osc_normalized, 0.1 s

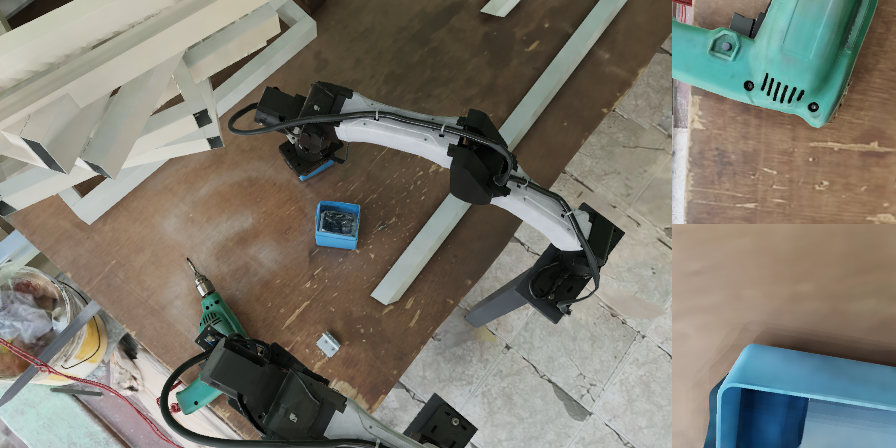R 501 -46 35, 14 6 -99, -21 -97 -9, 19. L 289 299 198, 35 9 -93, 8 -100 -6, 44. Camera 182 244 1135, 17 -21 -96, -76 -65 0

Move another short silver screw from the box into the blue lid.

[0.016, 0.004, 0.137, 0.024, -0.061, -0.001, 0.58, 0.000, 0.000, 0.000, 0.000, 0.000, 0.000, 0.04]
